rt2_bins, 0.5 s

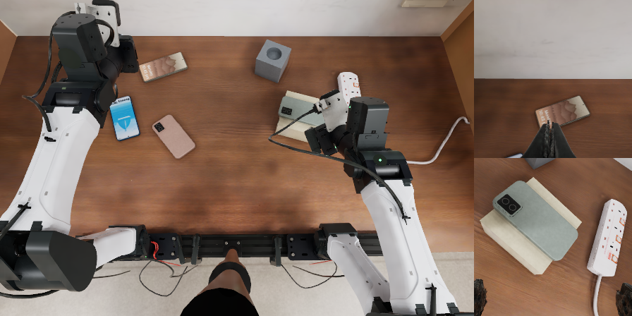R 291 -243 203, 70 0 -71, 33 -89 32, 91. L 440 255 324, 91 7 -42, 4 -100 -7, 0. Camera -17 -2 806, 34 -1 -94, 0 -100 1

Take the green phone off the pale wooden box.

0 143 130 127 113 156 146 0 172 126 117 127 140 126 255
